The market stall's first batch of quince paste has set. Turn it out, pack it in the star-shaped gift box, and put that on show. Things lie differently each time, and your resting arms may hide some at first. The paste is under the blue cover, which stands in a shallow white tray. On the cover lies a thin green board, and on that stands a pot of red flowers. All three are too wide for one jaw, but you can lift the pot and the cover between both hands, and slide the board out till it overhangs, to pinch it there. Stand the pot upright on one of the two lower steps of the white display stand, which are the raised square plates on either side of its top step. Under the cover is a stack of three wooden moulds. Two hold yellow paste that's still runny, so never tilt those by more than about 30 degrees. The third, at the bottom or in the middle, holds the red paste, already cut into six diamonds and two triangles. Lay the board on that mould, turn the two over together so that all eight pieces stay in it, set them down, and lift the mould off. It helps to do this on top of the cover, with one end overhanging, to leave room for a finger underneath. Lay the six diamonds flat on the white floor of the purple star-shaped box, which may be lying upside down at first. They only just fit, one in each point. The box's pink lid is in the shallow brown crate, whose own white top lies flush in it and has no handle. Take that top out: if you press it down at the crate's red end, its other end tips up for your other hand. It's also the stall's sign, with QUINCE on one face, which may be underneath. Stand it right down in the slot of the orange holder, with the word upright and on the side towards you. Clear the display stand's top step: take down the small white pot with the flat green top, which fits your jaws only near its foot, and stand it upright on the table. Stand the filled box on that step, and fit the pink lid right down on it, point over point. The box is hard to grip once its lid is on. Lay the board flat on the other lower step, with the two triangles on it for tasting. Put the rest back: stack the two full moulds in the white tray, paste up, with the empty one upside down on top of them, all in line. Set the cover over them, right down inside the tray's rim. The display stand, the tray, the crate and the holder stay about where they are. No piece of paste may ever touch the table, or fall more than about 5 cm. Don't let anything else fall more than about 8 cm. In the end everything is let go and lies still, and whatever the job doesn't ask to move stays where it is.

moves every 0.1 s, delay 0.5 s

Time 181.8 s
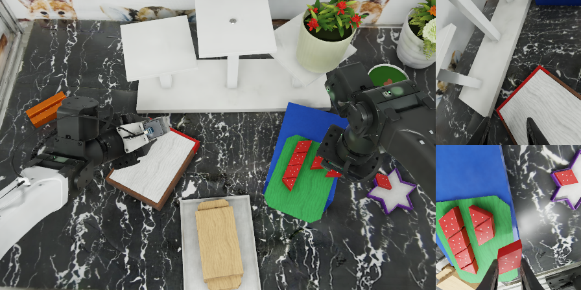C563 R552681322500600505586502449024 L460686348553559561534551421040

R531523505505510500500
R526522507506508501500
R521521507506506501500
R517518508506505501500
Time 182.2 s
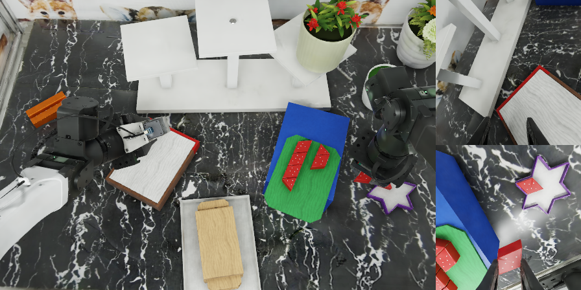C563 R568686320502600499577498436024 L460686348553559561534551421040

R510511507505503501500
R505511506504502501500
R502512505503501501500
R502515502
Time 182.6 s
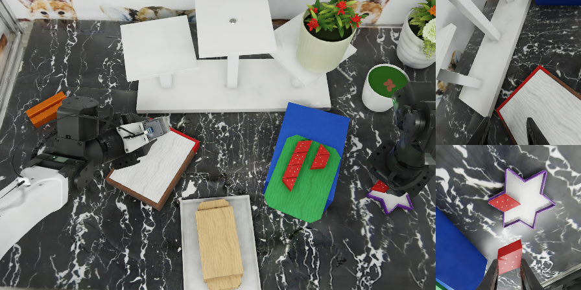C563 R576693319502600498570498429024 L460686348553559561534551421040

R502514502
R502514502
R502513502
R502513501501502501500
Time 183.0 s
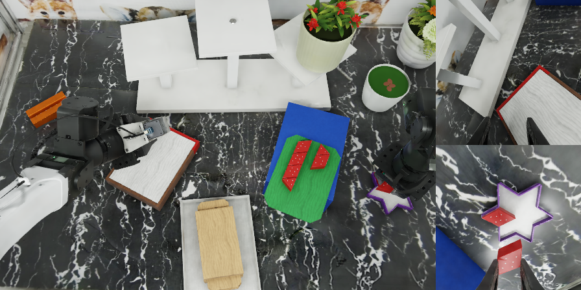C563 R580697320502600502568500426024 L460686348553559561534551421040

R502512501
R502509501
R501506501
R501505500
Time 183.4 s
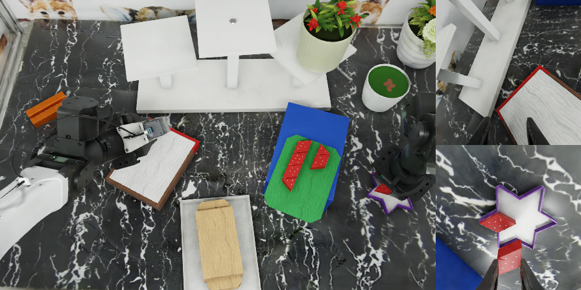C563 R580700320502600503567501426024 L460686348553559561534551421040

R501504499
R501505499
R500504499
R499502500
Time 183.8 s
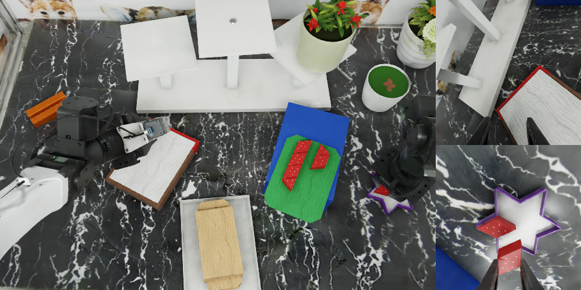C563 R581702321502600503567501426024 L460686348553559561534551421040

hold
hold
hold
hold
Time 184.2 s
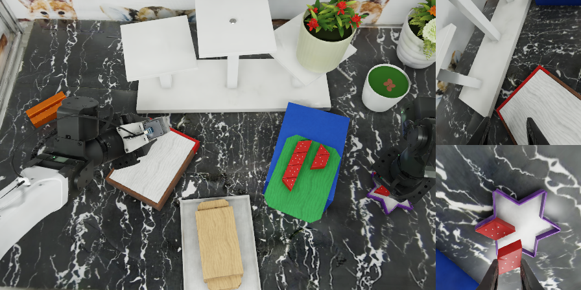C563 R581702321502600503567501425024 L460686348553559561534551421040

R499503500
R499506501
R499506502499501500500
R499504502
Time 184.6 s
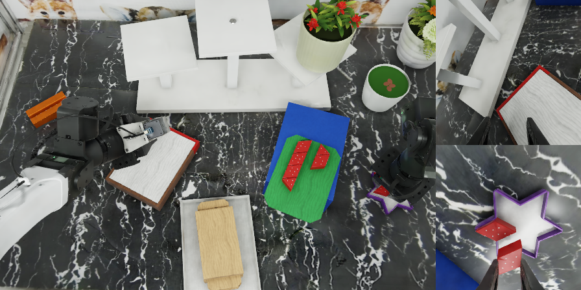C563 R581703321501600504567502425024 L460686348553559561534551421040

R499501502
R499498502
R499498502
R499498502
R499498502
R499498502
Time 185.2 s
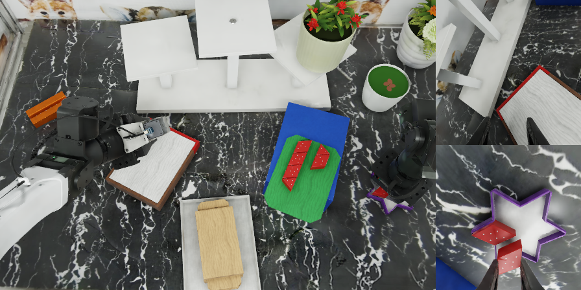C563 R581705321501600502566501425024 L460686348553559561534551421040

R500498502
R500498502
R500498502
R500498502
R500498502
R500498502
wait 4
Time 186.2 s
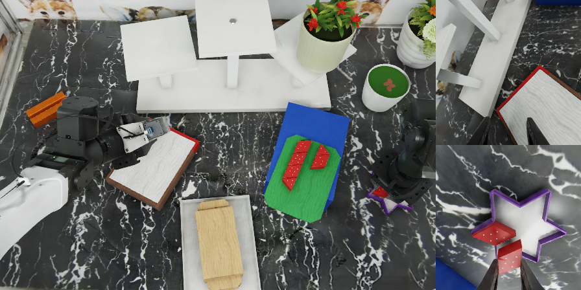C563 R581705321501600502565501424024 L460686348553559561534551421040

R500501499
R500502500
R501504500
R501507500498500500500
R499509500
R498510500497500500500
R497509500
R496508500498500500500
R498506500
R499505500
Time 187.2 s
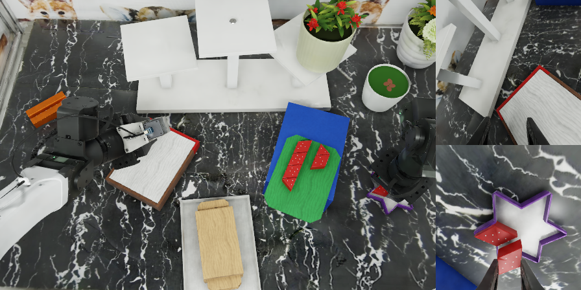C563 R581705321501600502565501424024 L460686348553559561534551421040

R500503500
R500502500
R500502500
R500502500
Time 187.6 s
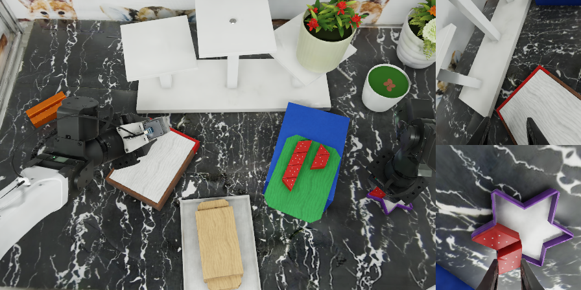C563 R580707321501600500566499425024 L460686348553559561534551421040

R500502500
R500502500
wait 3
R500501500500500500514
R500501500500500500514
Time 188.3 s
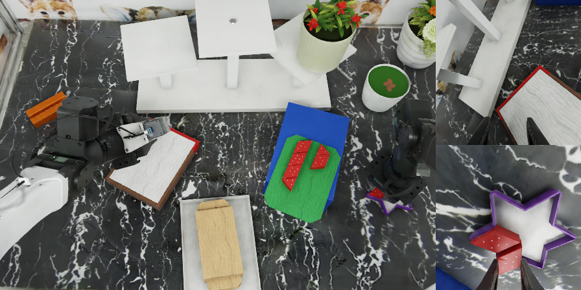C563 R579708321501600499565499424024 L460686348553559561534551421040

R500501500500500500510
hold
hold
hold
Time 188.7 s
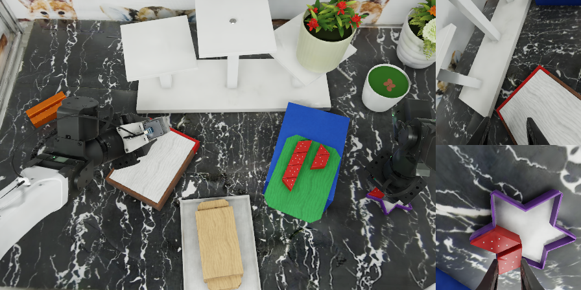C563 R579708321501600499565499424026 L460686348553559561534551421040

R500489498502500500500
R499477499505499500500
R489458500504496500500
R479441503504492501500
R466435506502487501500
R459439503500484502500
R458455496496483502500
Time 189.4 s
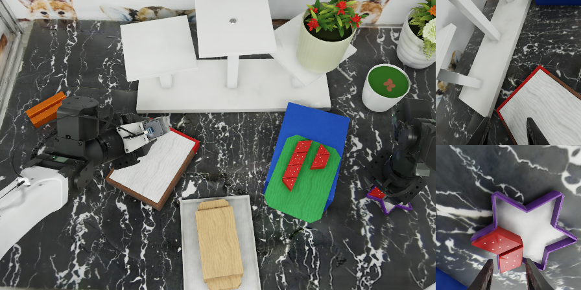C563 R579708321501600499565499424037 L460686348553559561534551421040

R460467493495484502500
R462478494494485501500
R475488493494489501500
R477492496497491500500
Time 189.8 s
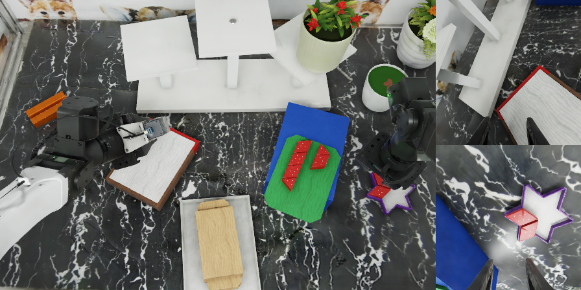C563 R572692326501600506573504432037 L460686348553559561534551421040

R478494497499493500500
R476494501500493500500
R477495503501494500500
R484496503501497499500
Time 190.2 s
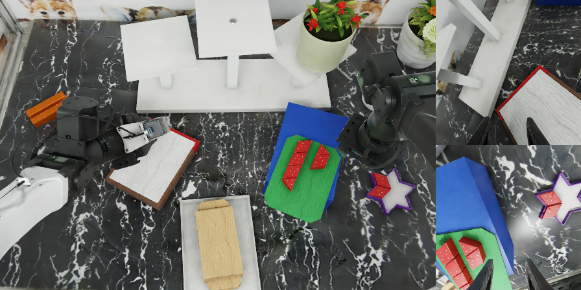C563 R557681329499600505585504447037 L460686348553559561534551421040

R491500502
R494502502501499499500
R496504502
R497506503
